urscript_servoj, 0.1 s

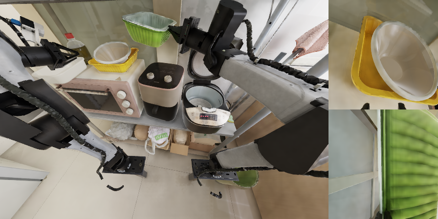R joints 18 83 82 16 -36 103, 382 1 488, 55 81 20, 6 21 -98, 4. L joints 53 92 110 -60 65 9, 332 415 416, 91 -30 -28, -13 -86 49, 28. Camera -81 1 557, 64 5 -76, 5 -100 -3
servoj([0.3217, 1.4482, 1.4301, 0.2707, -0.6348, 1.7897]) # right
rq_move(243) # right
servoj([0.9191, 1.5985, 1.9132, -1.0540, 1.1402, 0.1498]) # left
rq_move(177) # left

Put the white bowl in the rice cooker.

servoj([0.3223, 1.4540, 1.4354, 0.2567, -0.6358, 1.7869]) # right
rq_move(255) # right
servoj([0.8936, 1.5885, 1.8809, -0.9590, 1.1107, 0.0783]) # left
